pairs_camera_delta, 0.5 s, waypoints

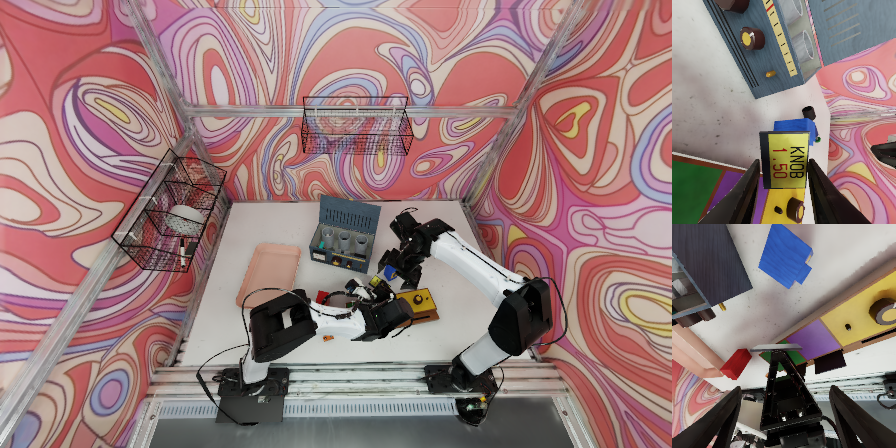R 173 172 803, -30 63 71, 81 56 -15, 81. L 146 213 851, 17 -36 92, 49 -77 -40, 43. Camera 886, 0 -64 -77

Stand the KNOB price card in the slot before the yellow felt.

R: position x=+1 y=-10 z=+7 rotation rx=+3.7 ry=+0.0 rz=+0.4 grip=+1 | L: position x=+2 y=-1 z=-2 rotation rx=+0.5 ry=+0.1 rz=-0.4 grip=-14
